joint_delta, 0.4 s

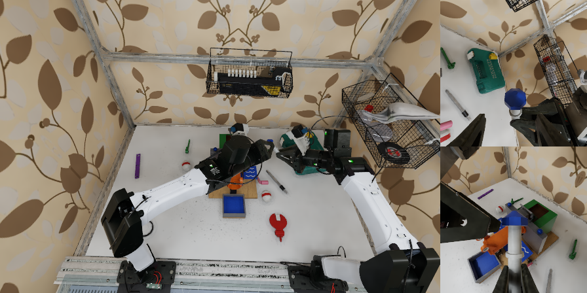R joints 5 74 71 -36 -46 -25, 333 -157 295, 47 77 -44, 82 -56 -10, 13. L joints -53 94 80 -2 -5 -59, 337 -97 320, 66 -70 -26, -24 -53 81, 58. Camera -128 51 879, 64 1 -77, 3 -100 1

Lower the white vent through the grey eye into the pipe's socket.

R500500500497500500487 L504551546518499498499
